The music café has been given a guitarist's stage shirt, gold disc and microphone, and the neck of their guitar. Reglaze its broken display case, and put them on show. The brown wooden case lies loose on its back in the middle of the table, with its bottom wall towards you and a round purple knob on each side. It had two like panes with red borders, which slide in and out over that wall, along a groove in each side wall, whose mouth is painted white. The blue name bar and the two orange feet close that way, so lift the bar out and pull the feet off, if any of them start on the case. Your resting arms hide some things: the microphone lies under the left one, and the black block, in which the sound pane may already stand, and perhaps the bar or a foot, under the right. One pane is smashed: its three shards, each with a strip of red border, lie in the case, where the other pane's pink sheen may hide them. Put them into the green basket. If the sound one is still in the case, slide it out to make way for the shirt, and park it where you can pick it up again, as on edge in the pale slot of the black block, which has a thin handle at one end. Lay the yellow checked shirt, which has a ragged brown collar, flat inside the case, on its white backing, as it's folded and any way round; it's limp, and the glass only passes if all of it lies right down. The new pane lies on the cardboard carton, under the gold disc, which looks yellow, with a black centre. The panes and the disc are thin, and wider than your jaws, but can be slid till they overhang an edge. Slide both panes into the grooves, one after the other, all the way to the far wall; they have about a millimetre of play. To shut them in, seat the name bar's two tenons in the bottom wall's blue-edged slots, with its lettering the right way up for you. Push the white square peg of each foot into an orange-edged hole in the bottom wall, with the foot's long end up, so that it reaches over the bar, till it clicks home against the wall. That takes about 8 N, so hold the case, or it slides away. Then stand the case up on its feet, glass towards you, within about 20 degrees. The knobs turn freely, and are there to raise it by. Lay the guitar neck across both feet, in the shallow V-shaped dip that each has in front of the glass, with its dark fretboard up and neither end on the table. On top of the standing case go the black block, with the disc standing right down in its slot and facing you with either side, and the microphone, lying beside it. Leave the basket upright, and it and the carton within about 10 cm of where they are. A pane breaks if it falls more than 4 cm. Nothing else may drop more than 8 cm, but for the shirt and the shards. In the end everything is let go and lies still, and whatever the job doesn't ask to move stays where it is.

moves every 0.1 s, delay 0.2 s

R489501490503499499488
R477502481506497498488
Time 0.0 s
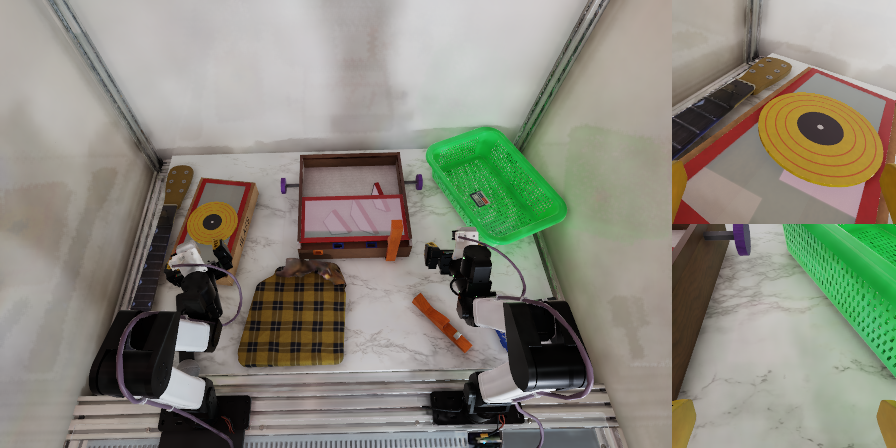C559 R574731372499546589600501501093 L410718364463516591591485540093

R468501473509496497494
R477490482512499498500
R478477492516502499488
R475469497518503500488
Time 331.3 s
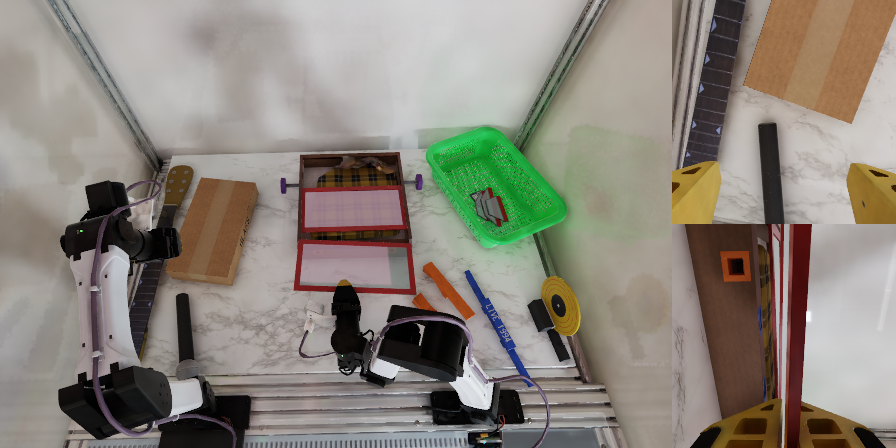C559 R503726344493505600501400505003 L403689348492591540598500520060

R499514501499500496506
R499510500499500497500
R498506500
R498506500
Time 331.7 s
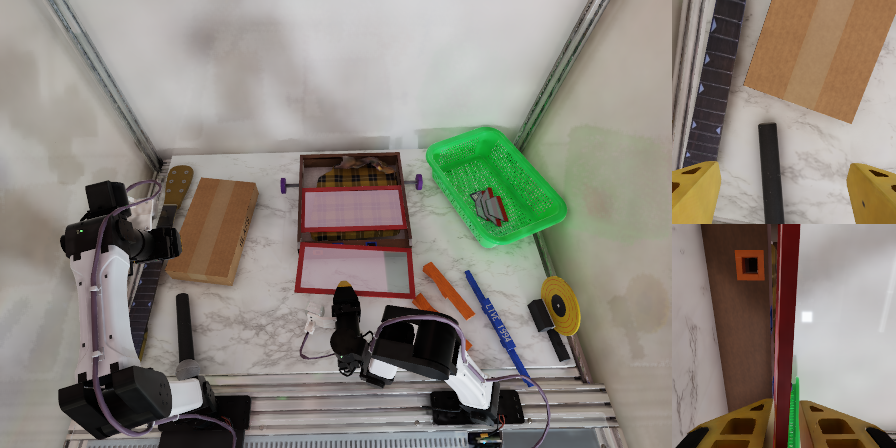C559 R503729344493505600499400505012 L403689348492591540598500520060

R498507502
R498508503499499497500
R498507504
R497506504
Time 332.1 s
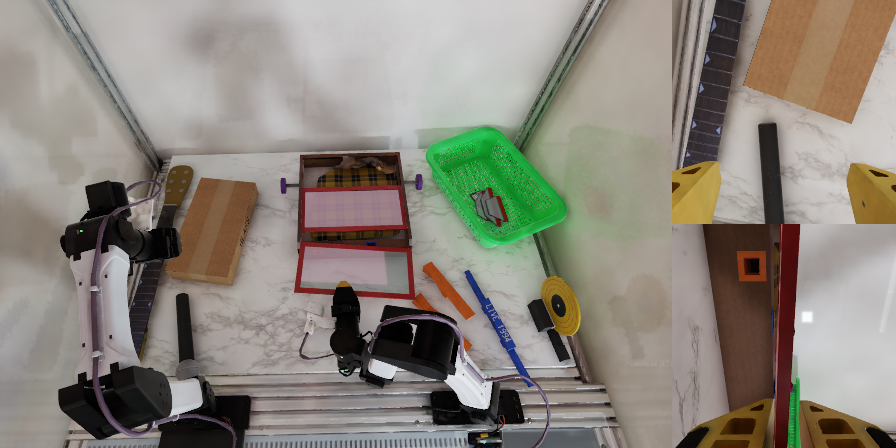C559 R503730344493505600499400505012 L403689348492591540598500520060

R498506506500500498500
R499507506
R500507505500501497500
R500505504499500497500
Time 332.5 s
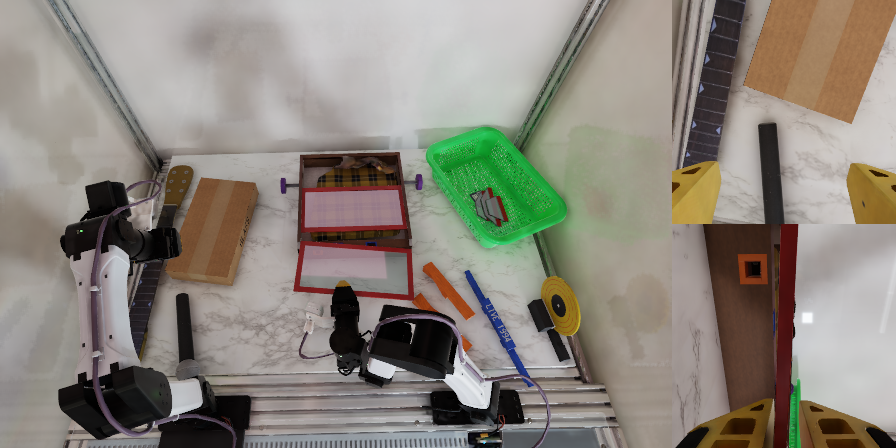C559 R502730345492505600499400505012 L403689348492591540598500520060

R500504503499500497500
R500504503499500497500
R500504503499501497500
R500504502499501497500
R500505501499500497500
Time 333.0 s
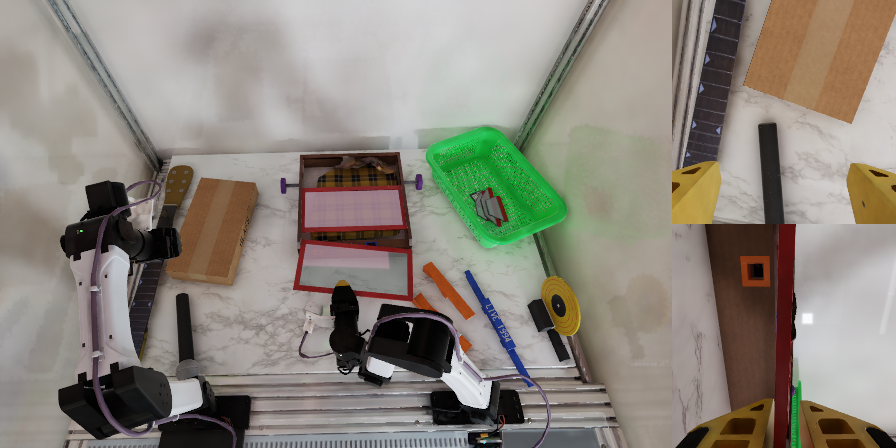C559 R502730346492505600500400505012 L403689348492591540598500520060

R501506500499500496500
R501506500499500496500
R502505500499500497500
R501503500
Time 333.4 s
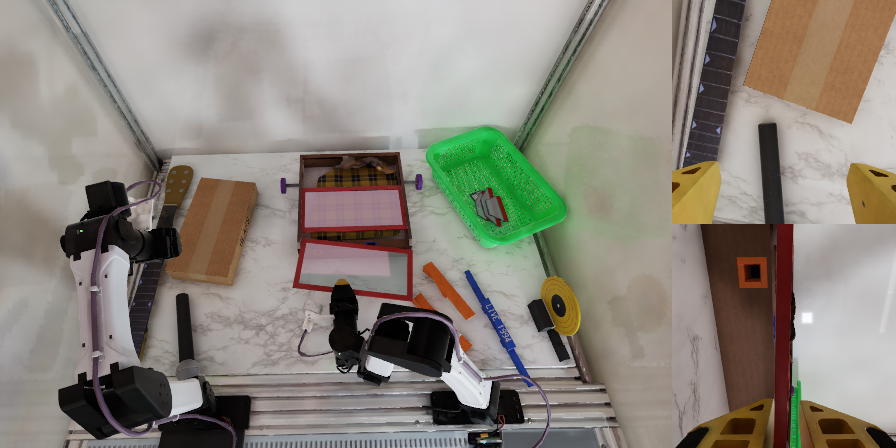C559 R501730346492505600499400505012 L403689348492591540598500520060

R501502500
hold
hold
hold
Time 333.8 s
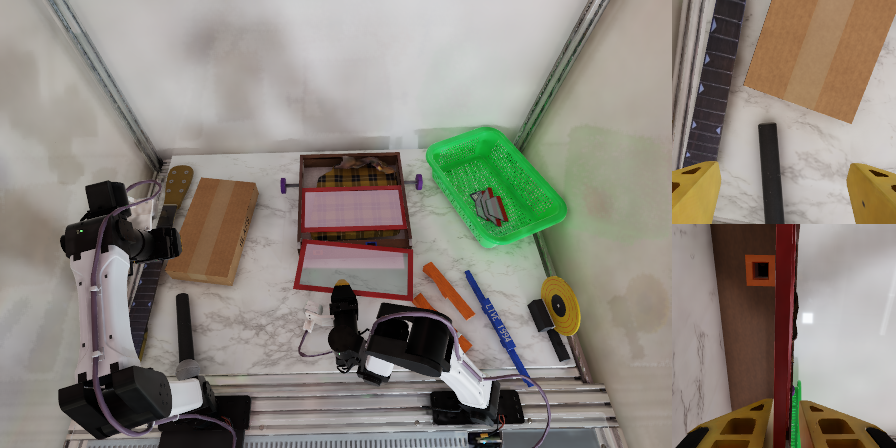C559 R502731346492506600497400506012 L403689348492591540598500520060

hold
R501500499500500499500
R501499499500500499494
R502499499500500499494
R502496498499501499493
R502494497
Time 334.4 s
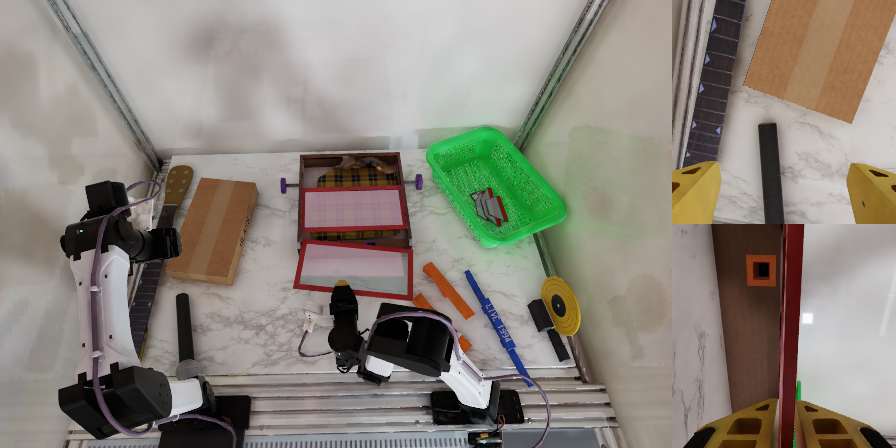C559 R502731346492506600497400506006 L403689348492591540598500520060

R501490496499500499500
R500486494
R500483494500498500498
R500481494501497502498
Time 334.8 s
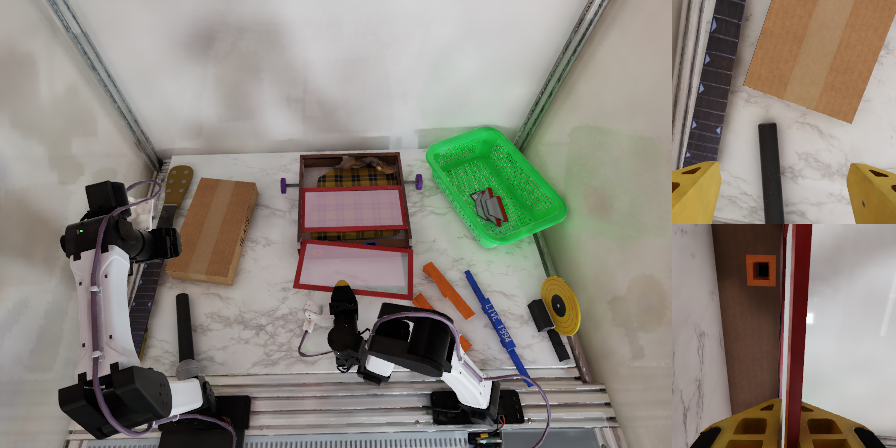C559 R502731346493507599496400506003 L403689348492591540598500520060

R500482494501494503498
R499482495502491504498
R501483496502490504498
R501484496502490504498
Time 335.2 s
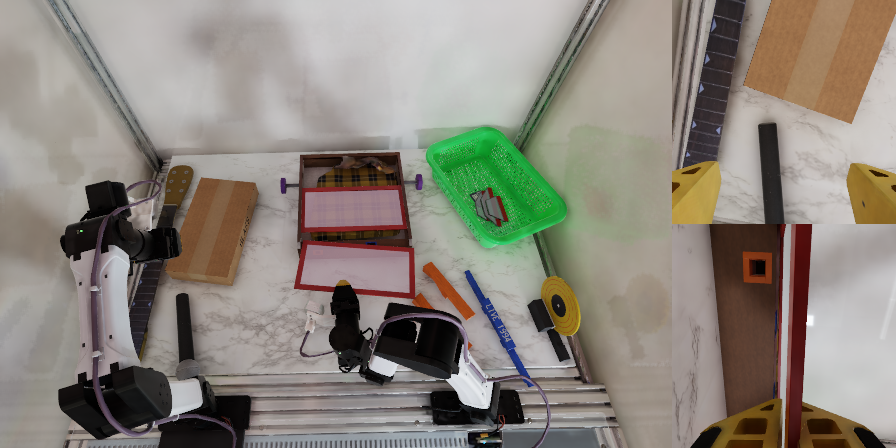C559 R502730345491508599494400507003 L403689348492591540598500520060

R503485498502491504498
R504486498502492503498
R502486498502493503498
R500486500502494503498
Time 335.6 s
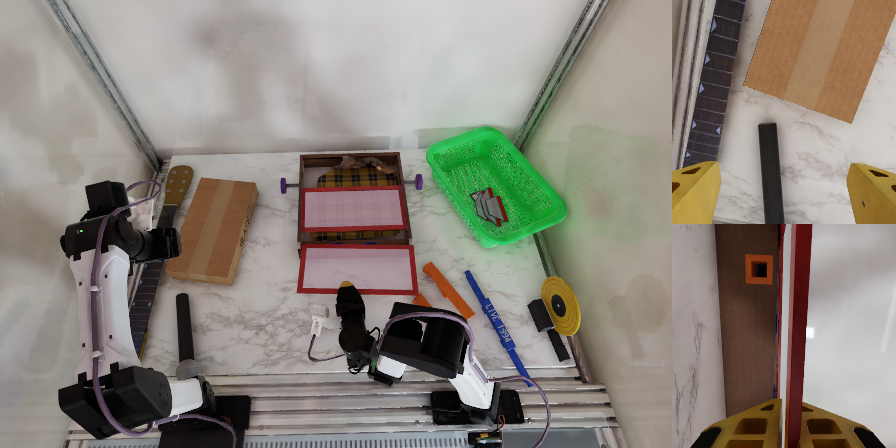C559 R504729344483508598494400507003 L403689348492591540598500520060

R499486500502495503498
R498487500502496503498
R497487499502496503498
R497487499502497503498
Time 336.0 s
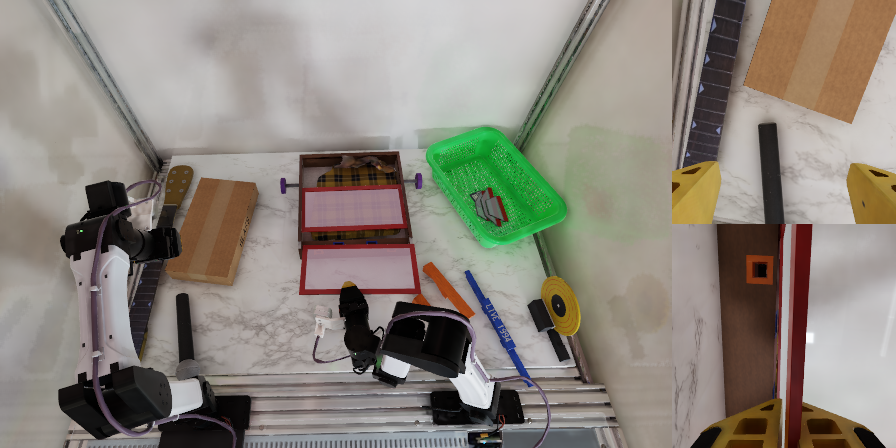C559 R505729344481508598494400507003 L403689348492591540598500520060

R497487499502497503498
R498488499502499503498
R498490499502499504498
R497492499501500504498
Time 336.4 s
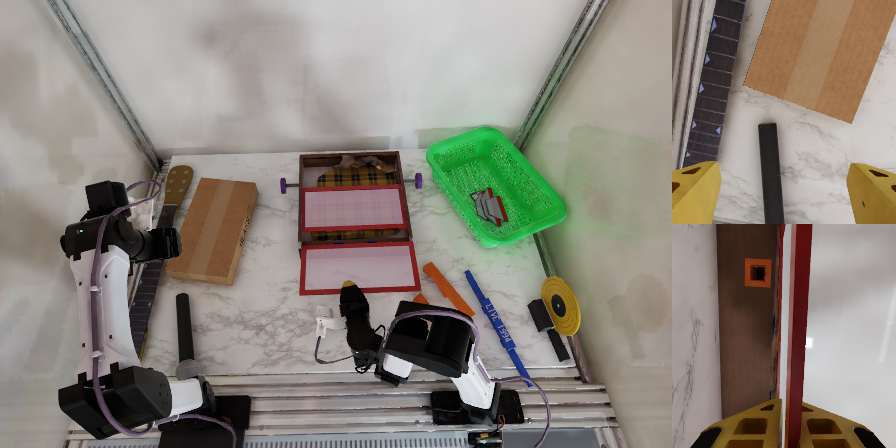C559 R505728344479508597492401507003 L403689348492591540598500520060

R498494499501500504498
R498494500501500504498
R499496501501501503498
R501498501
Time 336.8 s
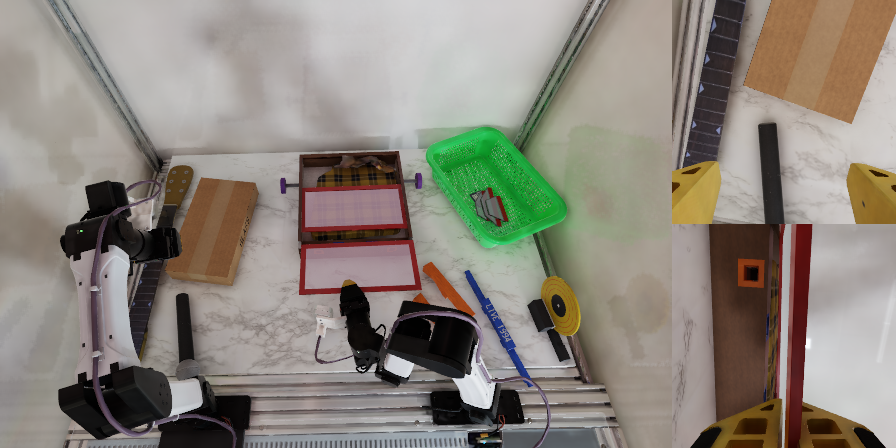C559 R505727344478507597493400506003 L403689348492591540598500520060

hold
hold
hold
hold
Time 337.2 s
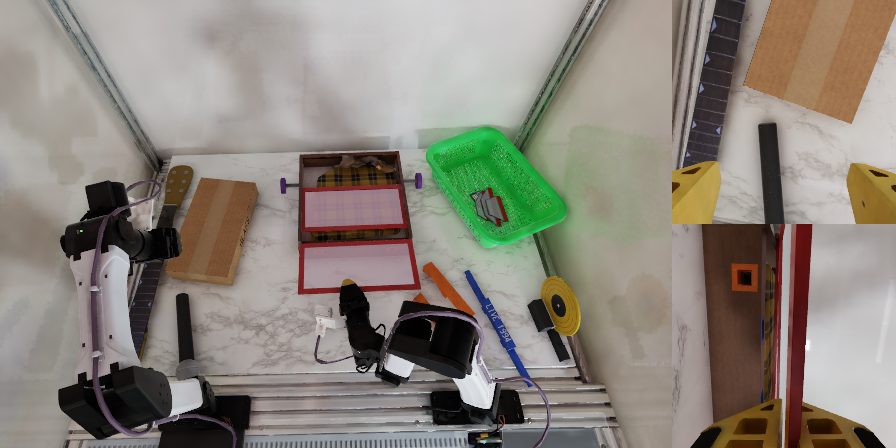C559 R504726344477506597495400505003 L403689348492591540598500520060

hold
R501504501499501501498
R500507501
R500511501498501500498
R500514501
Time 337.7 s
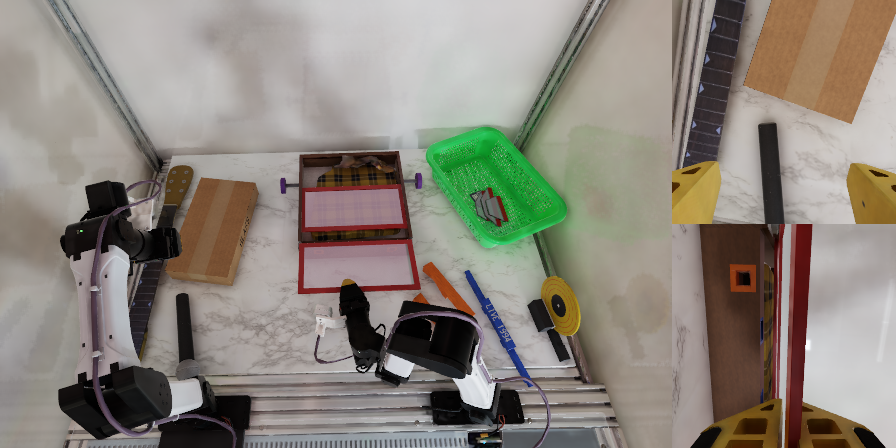C559 R504726344477506597496400506003 L403689348492591540598500520060

R501518501497501498498
R502521501497501497498
R502519501497501497498
R501519501497501497498
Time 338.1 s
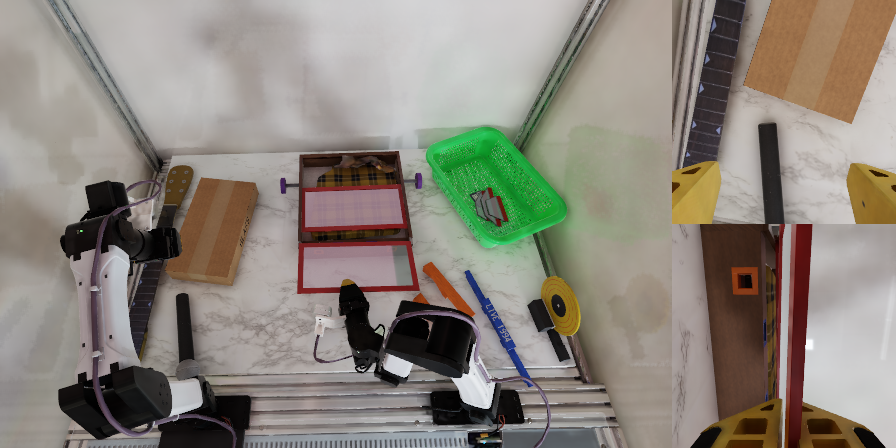C559 R504727345477507597499400506003 L403689348492591540598500520060

R501519500497501497498
R502519499496500496498
R502519500496500496498
R502519501496501496498
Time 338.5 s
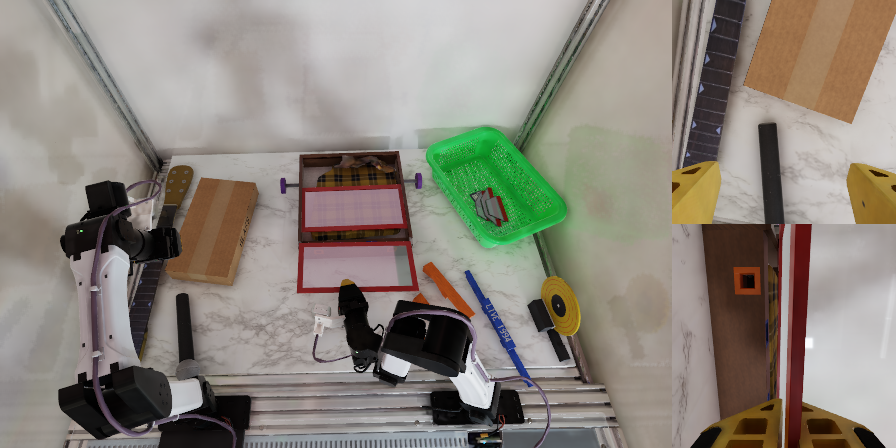C559 R504728345478506597498400506003 L403689348492591540598500520060

R501519502496501496498
R500519504496501496498
R500519505496501496498
R500519506496501496498
R501521505496501495498
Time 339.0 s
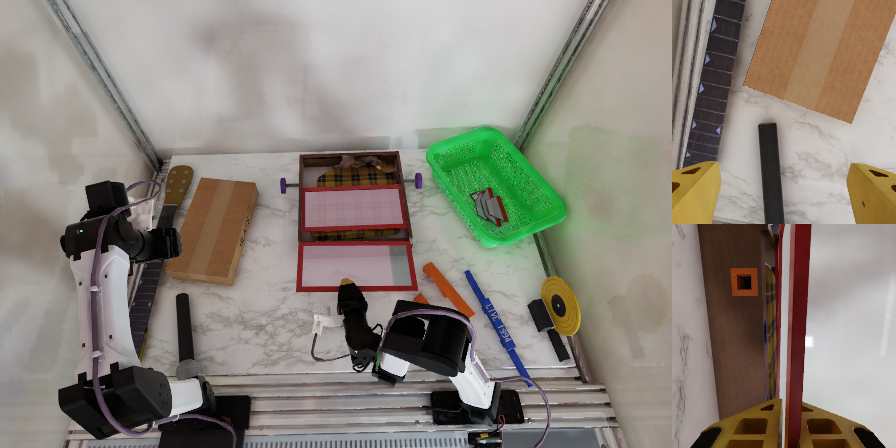C559 R503727346479505598500400506003 L403689348492591540598500520060

R502521503496500494498
R502522501495500494498
R502522501495500494498
R502522501495500494498
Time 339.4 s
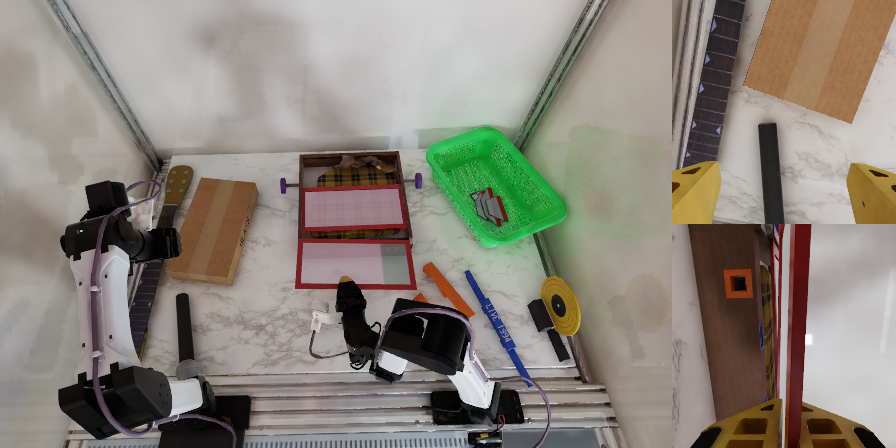C559 R503727347480505598501400505003 L403689348492591540598500520060

R503522501495500494498
R502521500495500494498
R503519500496500495498
R503518500496500495498
R504516499496500495498
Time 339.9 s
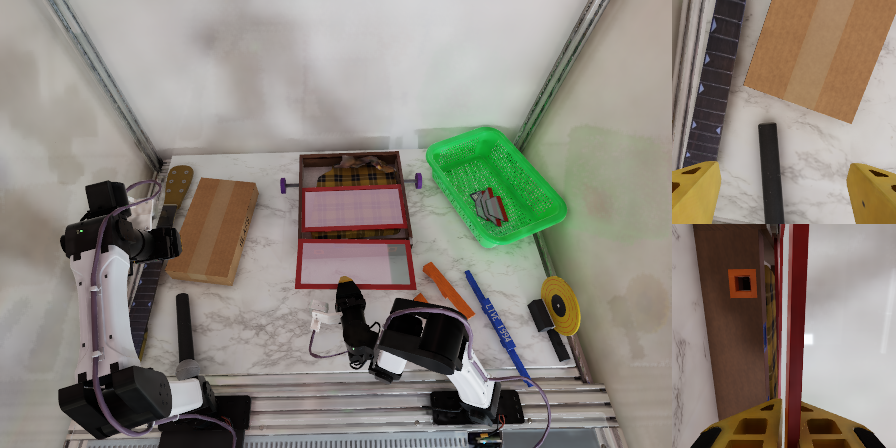C559 R503728347480505598501400506003 L403689348492591540598500520060

R504514499497500494498
R505513499497500494498
R504512499497500494498
R505507499498500493498
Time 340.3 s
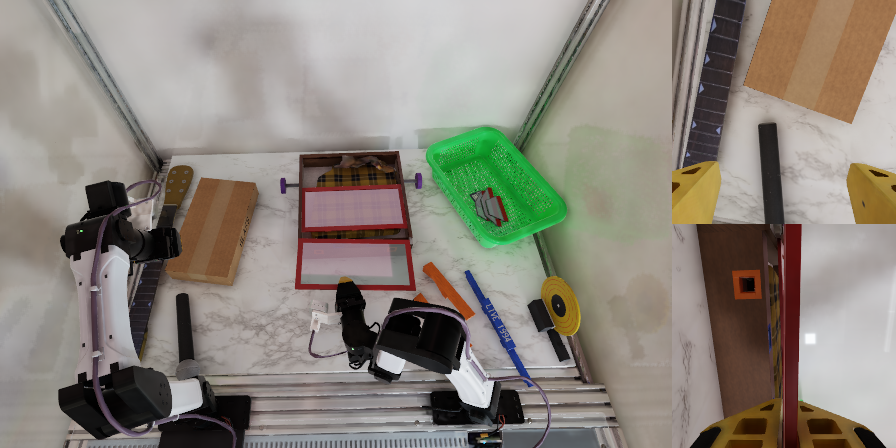C559 R503729347480506598502400506003 L403689348492591540598500520060

R505501499499500492498
R505494498500500493498
R505487498500499493498
R505485496501499494498
R506485494502498495498
R505488492503498496498
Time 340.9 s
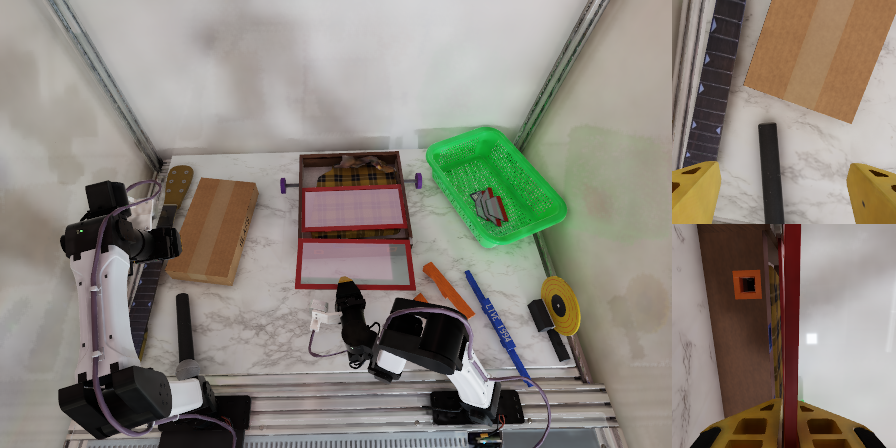C559 R503728347480507598502400508003 L403689348492591540598500520060

R504490490503497496498
R503493491503498496498
R503496492503498495498
R503498494503499495498
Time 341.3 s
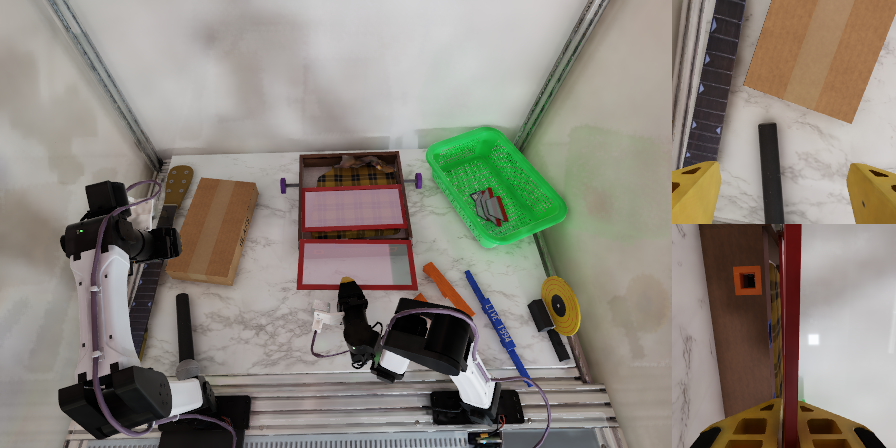C559 R504728347480508598502400508003 L403689348492591540598500520060

R502501494503499495498
R502504494503499494498
R502506494502498494498
R502505494501499494498
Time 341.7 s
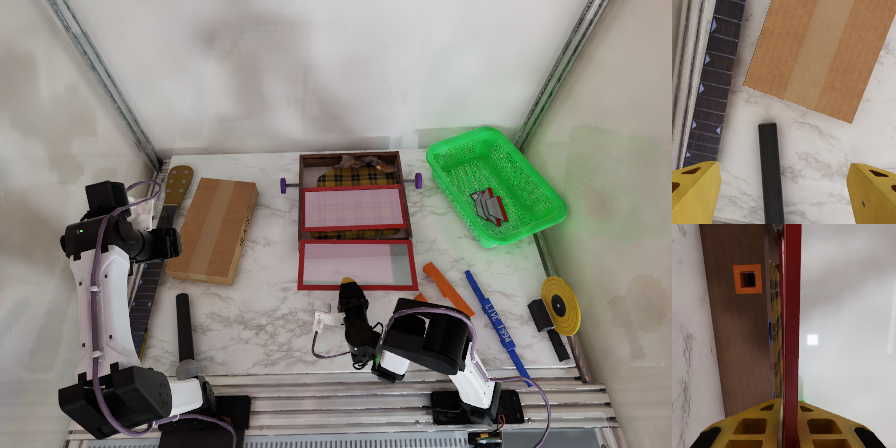C559 R504728347479507598502400507003 L403689348492591540598500520060

R502504494501499494498
R502504494500499494498
R502504494500499494498
R502504494500499494498
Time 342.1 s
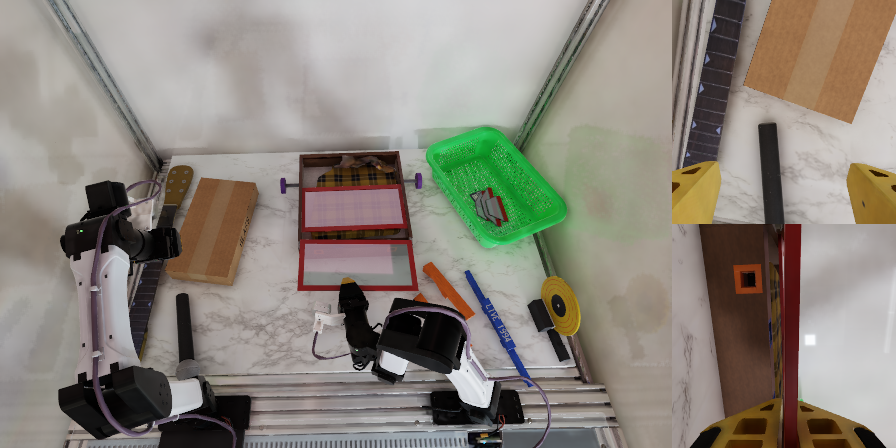C559 R504729347479506598502400506004 L403689348492591540598500520060

R502504494500499494498
R502504495500499494498
R502504495500499494498
R501504496500499494498
R501503498500499495498
hold
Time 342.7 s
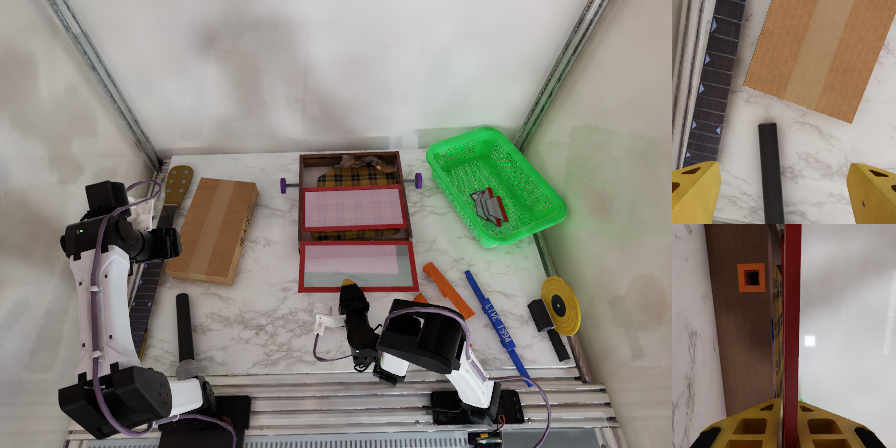C559 R505730345479506597500400507004 L403689348492591540598500520060

hold
R499499501
R499499501500500497498
R498499502
R497498503
R497498504
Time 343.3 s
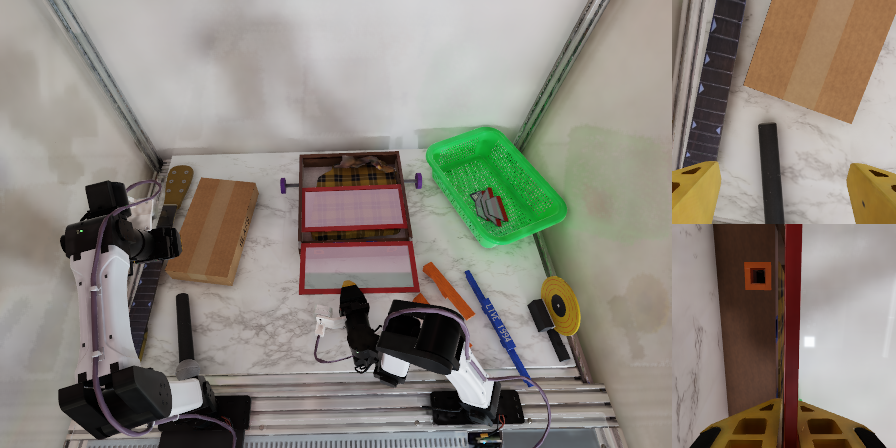C559 R505730345479507597498400507004 L403689348492591540598500520060

R496497505500501499498
R496497506
R495496507501501500498
R495496507
R495496506
R495497505
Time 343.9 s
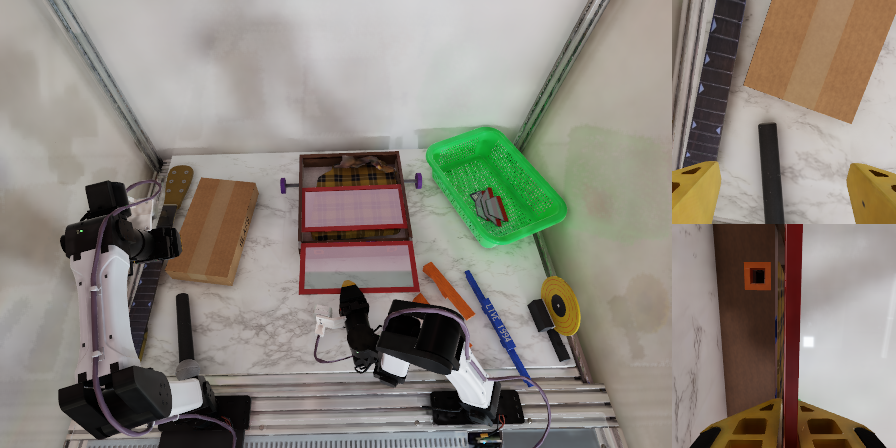C559 R505730345479507597497400506004 L403689348492591540598500520060

R495498505
R495498505
R495498505
R496498504
R498499503
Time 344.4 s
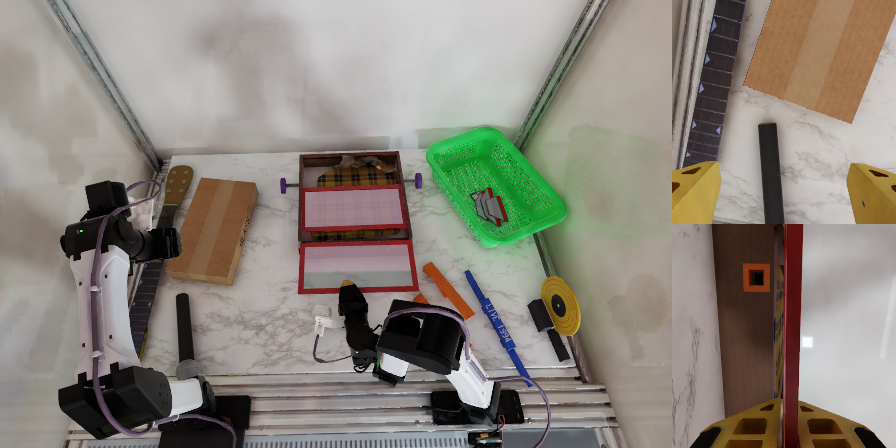C559 R504729346479506598496400506004 L403689348492591540598500520060

R500499503
R500500502
hold
hold
